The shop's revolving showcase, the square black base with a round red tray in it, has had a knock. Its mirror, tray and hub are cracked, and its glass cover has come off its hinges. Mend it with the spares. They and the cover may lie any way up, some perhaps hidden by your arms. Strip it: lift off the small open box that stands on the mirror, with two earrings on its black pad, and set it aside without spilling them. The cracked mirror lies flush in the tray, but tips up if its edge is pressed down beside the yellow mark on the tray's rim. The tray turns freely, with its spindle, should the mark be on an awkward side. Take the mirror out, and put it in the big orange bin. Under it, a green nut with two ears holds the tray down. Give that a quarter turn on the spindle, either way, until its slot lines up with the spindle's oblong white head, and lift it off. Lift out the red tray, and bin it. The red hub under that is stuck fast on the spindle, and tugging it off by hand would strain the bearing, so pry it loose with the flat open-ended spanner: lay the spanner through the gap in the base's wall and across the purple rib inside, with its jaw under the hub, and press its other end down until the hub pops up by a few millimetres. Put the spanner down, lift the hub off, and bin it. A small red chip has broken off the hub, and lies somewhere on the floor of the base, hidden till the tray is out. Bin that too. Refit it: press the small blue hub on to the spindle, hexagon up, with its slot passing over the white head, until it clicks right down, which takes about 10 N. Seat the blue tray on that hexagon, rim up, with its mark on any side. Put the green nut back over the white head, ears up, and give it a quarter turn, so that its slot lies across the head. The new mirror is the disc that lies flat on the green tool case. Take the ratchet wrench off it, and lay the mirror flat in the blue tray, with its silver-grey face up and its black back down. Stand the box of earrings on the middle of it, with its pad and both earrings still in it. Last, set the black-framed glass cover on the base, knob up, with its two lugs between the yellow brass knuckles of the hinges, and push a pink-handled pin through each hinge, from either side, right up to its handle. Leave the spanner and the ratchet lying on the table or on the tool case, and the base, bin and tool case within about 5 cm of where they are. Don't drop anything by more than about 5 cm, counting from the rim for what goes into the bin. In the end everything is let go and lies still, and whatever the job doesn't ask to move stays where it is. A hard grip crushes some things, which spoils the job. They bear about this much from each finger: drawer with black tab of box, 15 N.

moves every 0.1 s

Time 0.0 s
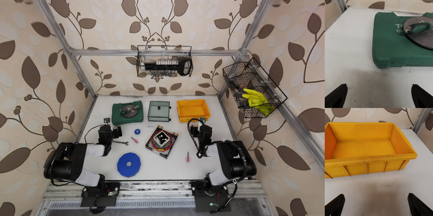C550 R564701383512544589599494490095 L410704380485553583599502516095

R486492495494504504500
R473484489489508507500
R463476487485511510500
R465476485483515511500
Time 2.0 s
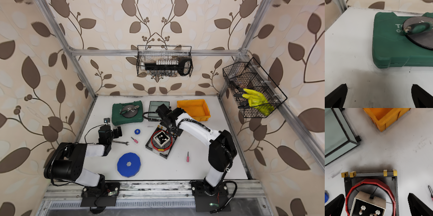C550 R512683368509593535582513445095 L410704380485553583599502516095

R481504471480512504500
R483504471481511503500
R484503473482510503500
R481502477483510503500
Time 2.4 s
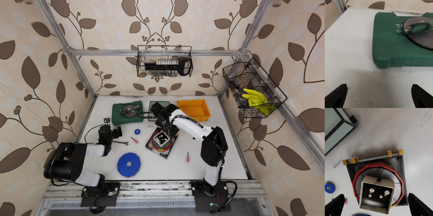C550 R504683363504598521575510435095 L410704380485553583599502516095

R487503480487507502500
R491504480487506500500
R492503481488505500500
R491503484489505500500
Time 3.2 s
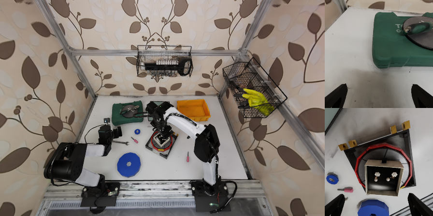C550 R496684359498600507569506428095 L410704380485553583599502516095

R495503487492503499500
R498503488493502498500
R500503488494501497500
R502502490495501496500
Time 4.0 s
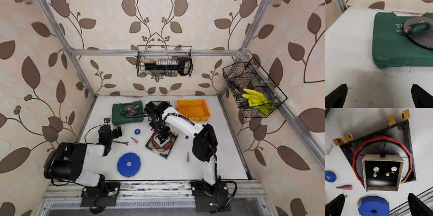C550 R494684357497600502567503426095 L410704380485553583599502516095

R503501495497500497500
R502501498
hold
hold
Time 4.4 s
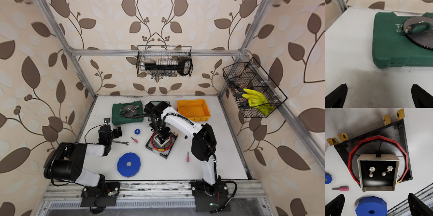C550 R495685356500600500567499426095 L410704380485553583599502516095

hold
hold
R497512503502500502500
R496522506502501504500
R495529507503501505500
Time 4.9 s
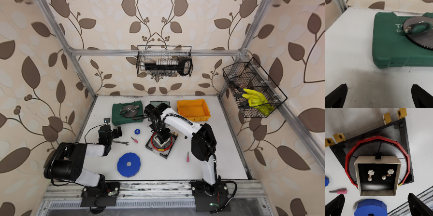C550 R495688356501600499567499426095 L410704380485553583599502516095

R494523509504501506500
R495515509504501505500
R498509507503501504500
R501508504
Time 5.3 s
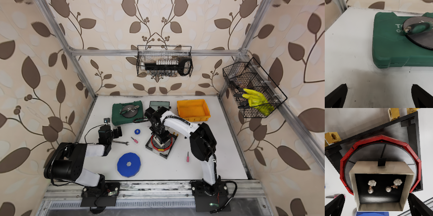C550 R494696356499600499567500426095 L410704380485553583599502516095

R504508501501501501500
R504507500500500501495
R504505501500500501495
R505506500500501500495
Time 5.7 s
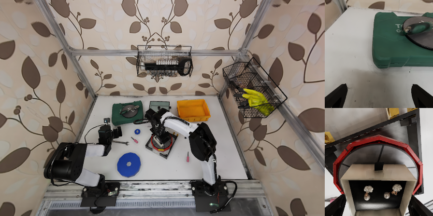C550 R495698355499600498567499426090 L410704380485553583599502516095

R505506500500500500495
R504505501500500500495
R504503502501500501495
R503502502501501501495
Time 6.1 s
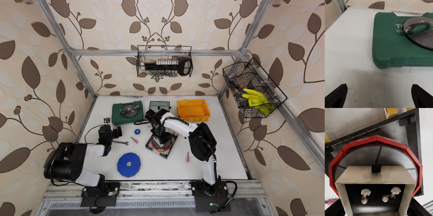C550 R495699355500600498567498426083 L410704380485553583599502516095

R503502502501501501495
R503501502501500501495
R503500502501500501495
R502499502501500501495
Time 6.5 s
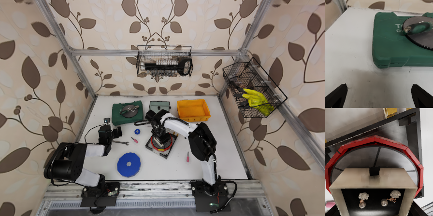C550 R495700354500600497567498426076 L410704380485553583599502516095

R501497502501500501495
R501497502
R501497501
R501497500
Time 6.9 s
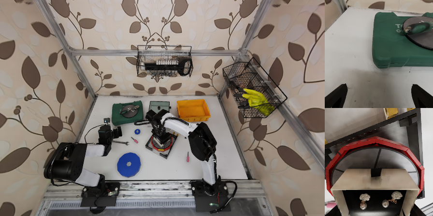C550 R496700355500600498567499425073 L410704380485553583599502516095

R501497500
R500497500
R500497501
R500499501
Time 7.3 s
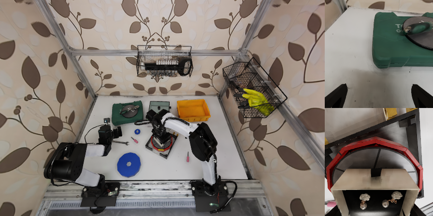C550 R496700355499600498567499426073 L410704380485553583599502516095

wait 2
R499496500 L514498494497498498495
R499494500 L527496488494496495495
R499492500 L535494484491495494495
R499484500 L534492483490492493495
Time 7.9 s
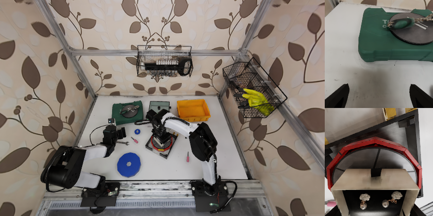C550 R496699355499600498567499426073 L420702378489557582599498515088

R499477500 L531495482488489493495
R500473500 L528500478487488494495
R514478502 L527501476486488494495
R529486503 L526499475486487495495
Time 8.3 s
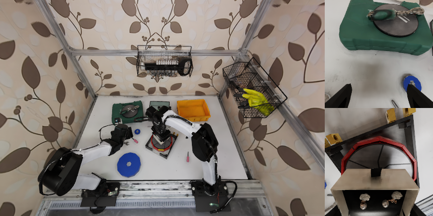C550 R495693356498600499567501426073 L432701374490564576598493519082

R539492504 L525497477487487495495
R544498503 L526496476487487495495
R542502503499498497500 L526500475486487496495
R538504503499497498500 L524504474485488497495
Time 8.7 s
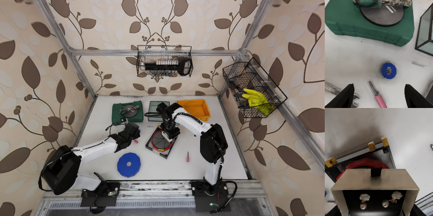C550 R510690358498600499565500424073 L447697368492573568595485527074

R537506505500497498500 L525503474485488498495
R538507508501497499500 L525501473485488498495
R536508509501497499500 L524500475486489498495
R537509510502497499500 L525500474486489498495
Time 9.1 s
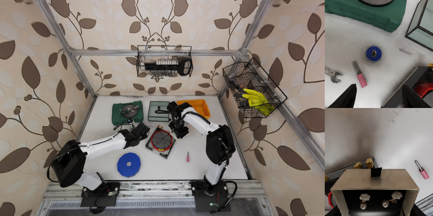C550 R522691360499600498565499424073 L459696363493580560592482534068

R536510510502497499500 L525501473486489498495
R535511509502497499500 L526501473486490498495
R535512511502497498500 L527500472485490497495
R536514511502496498500 L527500472485490497495
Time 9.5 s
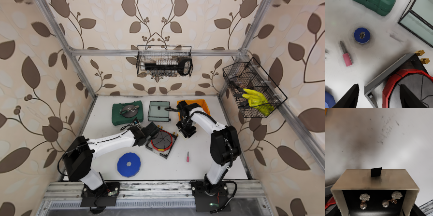C550 R535695363499600499564499423073 L472694358496586550587479543059

R535515511502496498500 L527500473485491498495
R535517510502496499500 L528501471485492498495
R535517511502496499500 L527501471484492498495
R533517511502496499500 L525500471484492499495
